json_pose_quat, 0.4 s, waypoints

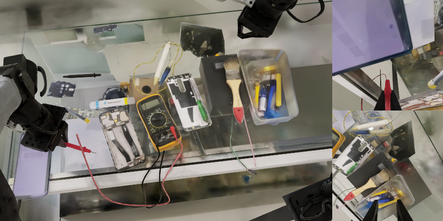R 376 -224 214, 26 13 -96, 65 -76 7, 28. L 337 236 44, -14 -14 -98, 78 -62 -2, 9. Camera 20 93 740, 40 -15 -90, -35 -94 0
{"right": {"position": [0.376, -0.224, 0.214], "rotation": [0.017, -0.926, -0.348, -0.148], "gripper": 0.028}, "left": {"position": [0.337, 0.236, 0.044], "rotation": [0.033, 0.895, 0.434, -0.094], "gripper": 0.009}}

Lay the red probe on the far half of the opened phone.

{"right": {"rotation": [0.017, -0.925, -0.348, -0.148]}, "left": {"position": [0.380, 0.203, 0.097], "rotation": [0.035, 0.914, 0.394, -0.088], "gripper": 0.003}}
